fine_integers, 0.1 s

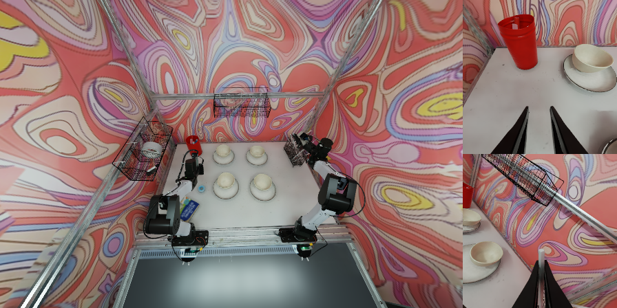R 499 -343 310, 86 51 4, 40 -71 58, 7. L 417 296 126, 85 3 -53, 2 -100 -2, 30. Camera -125 76 882, 64 -2 -76, -3 -100 0
49932,-34332,30969,17874,11711,22238,691,41747,29632,12581,-27236,-105,-15124,3027

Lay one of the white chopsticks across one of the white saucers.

48402,-30916,34686,18249,12426,21549,0,42155,29202,15082,-27351,-115,-14886,3036
